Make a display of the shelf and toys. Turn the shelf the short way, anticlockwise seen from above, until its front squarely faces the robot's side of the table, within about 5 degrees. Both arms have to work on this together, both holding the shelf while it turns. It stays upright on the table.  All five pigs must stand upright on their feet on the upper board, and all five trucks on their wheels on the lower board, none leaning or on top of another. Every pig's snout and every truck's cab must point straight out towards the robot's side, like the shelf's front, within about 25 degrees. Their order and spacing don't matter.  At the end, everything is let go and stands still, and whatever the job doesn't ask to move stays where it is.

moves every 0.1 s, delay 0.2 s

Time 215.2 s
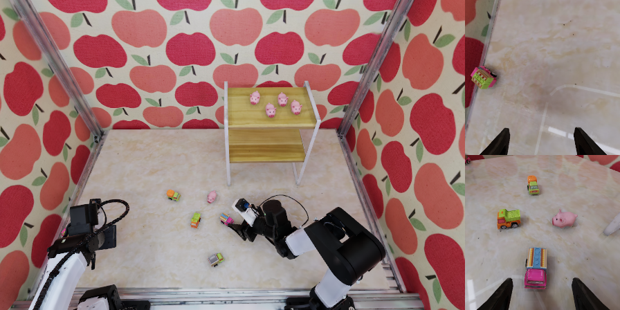C551 R504712347424546545551500586062 L392704328466584543593522529067

R499498497 L453484514519468506500
R499498497 L453485514520468506500
R499498497 L451484513521468507500
R499499497 L451484513521469507500
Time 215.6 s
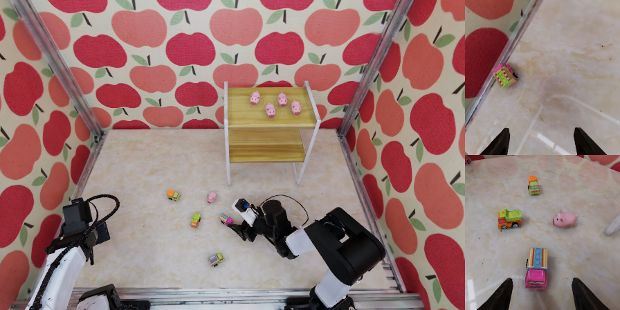C551 R504712347424546545551500586062 L384705330457580542584519551067

R499498498 L451484512522469508500
R499498499 L452486512522470508500
R499498499 L456487511521473509500
R499497499 L461487509519476509500
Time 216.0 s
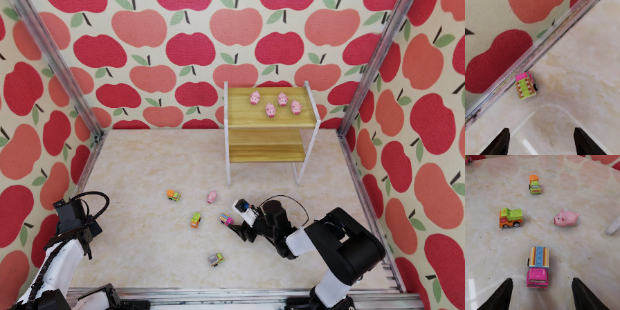C551 R504712347423546545551501586062 L372706332445575538566510575067

R499498499 L469488508516482509500
R499498499 L475490506513486509500
R499498499 L479492504510489508500
R499497500 L481493503508490508500
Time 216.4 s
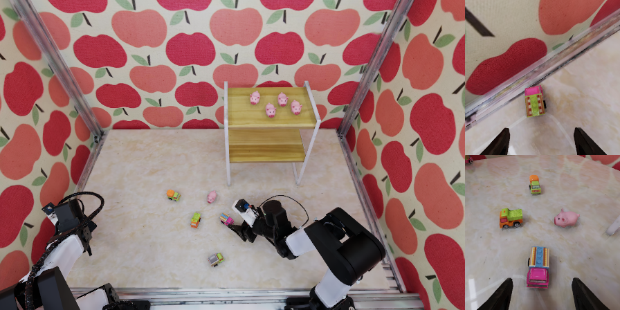C551 R504712347423546545551501586062 L367708334439571537555504584067

R499497500 L481492503508491508500
R499497500 L482493502507492508500
R499498500 L482493502507492508500
R499498500 L483491502507492508500
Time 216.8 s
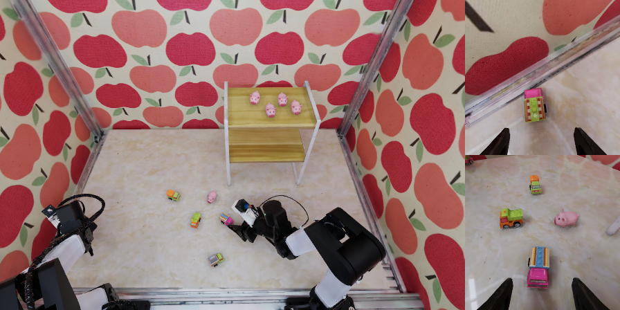C551 R504712346423546544550501586062 L366711334439570536553502585067

L484488503506492508500
L484486502506493508500
L485485502506493508500
L485486501506493508500
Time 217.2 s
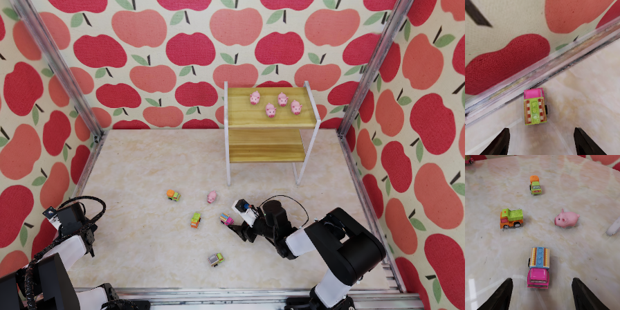C551 R504712346423546544550501586062 L365712334438569537552502585067

L485486501505493507500
L486487500505493507500
L486486500505493507500
L486486501505493507500
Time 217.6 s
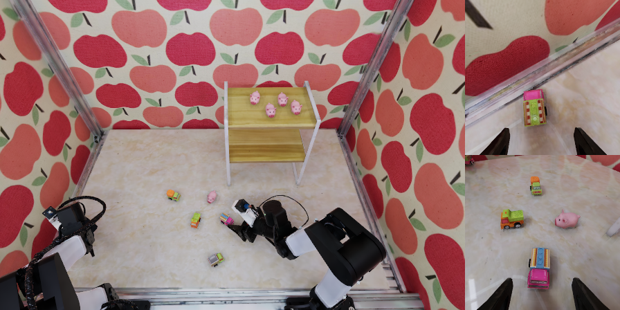C551 R504711346423546544550500587062 L365712335438569537552501586067

L486486501505493507500
L486486500505493507500
L486486501504493507500
L486486501504493507500
L486486501504493507500
L486486500504493507500
L486486501504493507500
L487487501504494507500
L488488502504495506500
L488488502504495506500
L489488502504495506500
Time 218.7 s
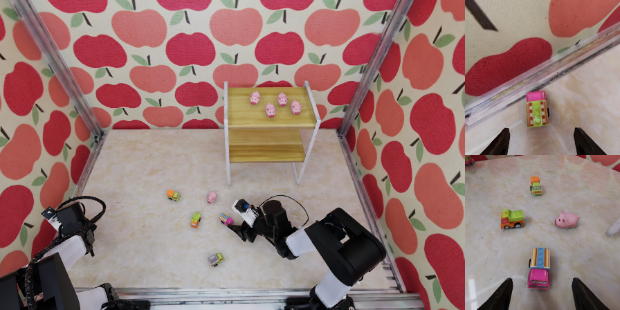C551 R504711346423546544550500587062 L364712334436568536550501586067

L489489502504495506500
L489489501504495505500
L489489501504495505500
L490489501504495505500
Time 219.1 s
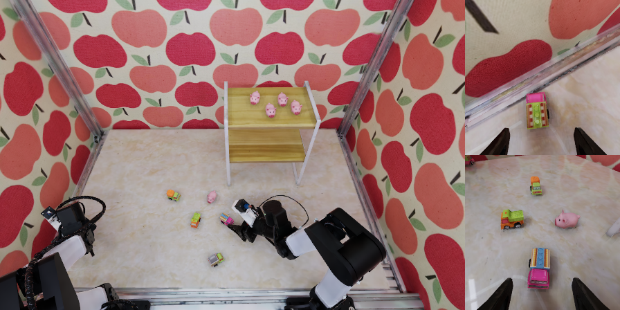C551 R504711346423546544550500587062 L364711334436567536550501586067

L490489501503495505500
L490489501503496505500
L490489501503496505500
L490489501503496505500
L490489501503496505500
L490489501503496505500
L490489501503496505500
L490490501503496505500
L492491502503497504500
L495493502502498503500
L497495502
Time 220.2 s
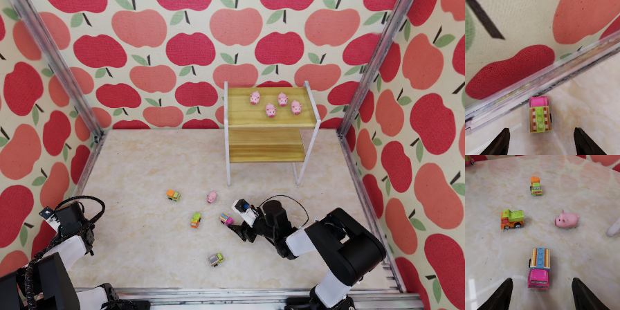C551 R504711346423546544550500587062 L363710334433565536548501588067

L497496502
L498496502
L498497502
L498497502
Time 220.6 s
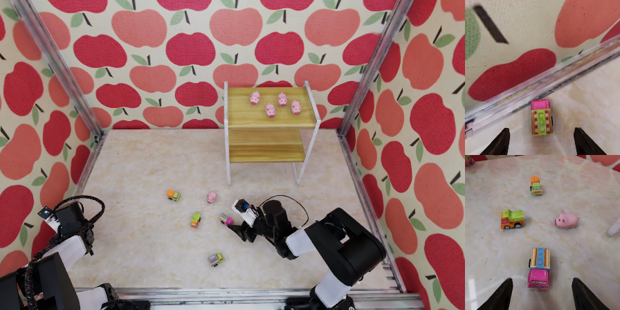C551 R504711346423546544550500587062 L362710334432564535547502588067

L498497502
R493506502500503500495 L493505504501496501495
R486512504500505500495 L487514506501492501495
R485520507499506500491 L485519507501491501491
R489523512498508500491 L484516509504491502491
R493518516500508501492 L484508510506494503491
R493513516501506501500 L485506510506496503493
